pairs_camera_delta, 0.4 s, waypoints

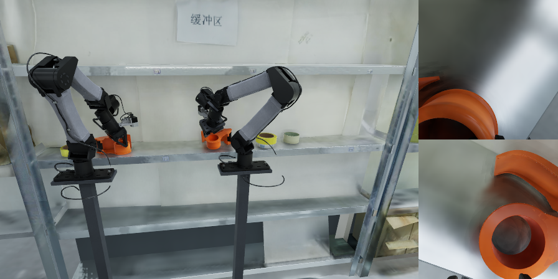R 1 -30 1105, -16 52 84, 86 -35 38, 45. L -399 22 1094, 33 76 56, 66 24 -71, 14. Camera 435, 0 -94 -33

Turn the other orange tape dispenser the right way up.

R: position x=-6 y=+15 z=+22 rotation rx=-0.1 ry=+0.2 rz=+0.5 grip=+1 | L: position x=+0 y=-1 z=-1 rotation rx=-0.5 ry=+0.0 rz=+0.0 grip=+32
